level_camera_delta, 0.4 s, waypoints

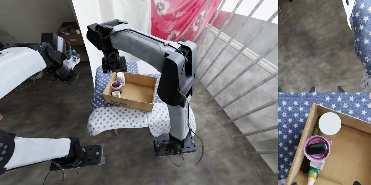R -104 368 406, -5 93 37, 99 0 13, 64. L -340 387 358, -32 86 40, 91 40 -13, 27. Camera 580, 3 80 59, 100 -4 0

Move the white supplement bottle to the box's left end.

R500502500500500499501 L500500500500500500501
